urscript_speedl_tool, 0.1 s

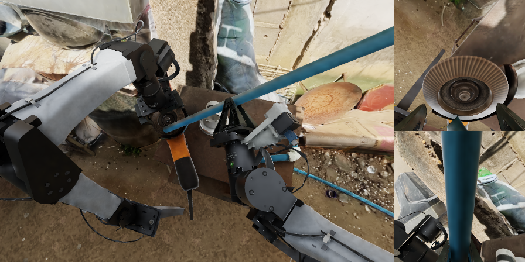R 33 336 202, -7 -14 99, 69 71 15, 20. L -167 496 271, -1 100 -4, 91 3 41, 86. Camera 615, -12 91 39, 99 13 0

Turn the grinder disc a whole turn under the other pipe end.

speedl(in_tool([0.000, 0.000, 0.000, -0.02, 0.01, 0.01]), a=5) # right
rq_move(255) # right
speedl(in_tool([0.000, 0.001, 0.016, -0.06, 0.03, -1.61]), a=5) # left
rq_move(16) # left
